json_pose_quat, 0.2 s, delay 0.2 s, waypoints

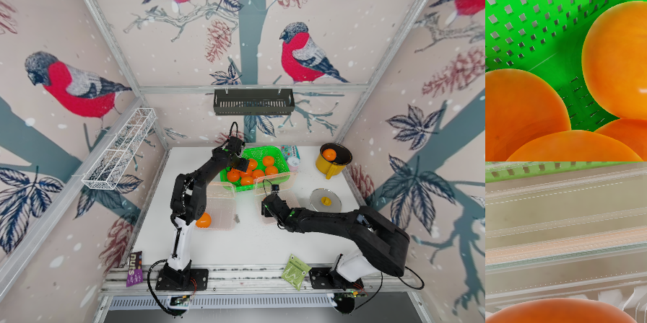R 305 -76 39, 69 13 -72, 8 -99 -10, 71. L 517 80 94, 47 -21 -86, -40 -92 1, 87. Camera -50 58 804, 64 0 -77, -1 -100 -1
{"right": {"position": [0.305, -0.076, 0.039], "rotation": [0.062, -0.926, -0.018, -0.372], "gripper": 0.071}, "left": {"position": [0.517, 0.080, 0.094], "rotation": [0.060, 0.944, -0.196, 0.259], "gripper": 0.087}}

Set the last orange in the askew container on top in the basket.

{"right": {"position": [0.307, -0.069, 0.045], "rotation": [0.078, -0.923, -0.017, -0.378], "gripper": 0.065}, "left": {"position": [0.481, 0.093, 0.140], "rotation": [0.053, 0.944, -0.200, 0.256], "gripper": 0.088}}
